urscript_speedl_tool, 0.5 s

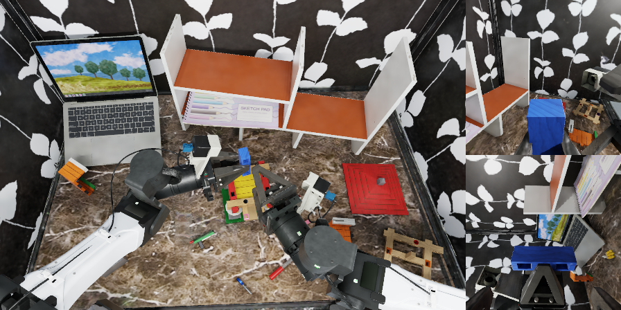R 51 512 225, -50 7 86, 7 100 -4, 91. L 21 518 272, 96 -5 26, 26 -6 -96, 23. Camera 818, 0 87 49, 100 -1 0

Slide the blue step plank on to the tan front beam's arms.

speedl(in_tool([0.000, -0.002, 0.012, 0.00, 0.00, 0.00]), a=5) # right
rq_move(10) # right
speedl(in_tool([0.000, -0.001, 0.001, -0.01, 0.00, 0.00]), a=5) # left
rq_move(233) # left
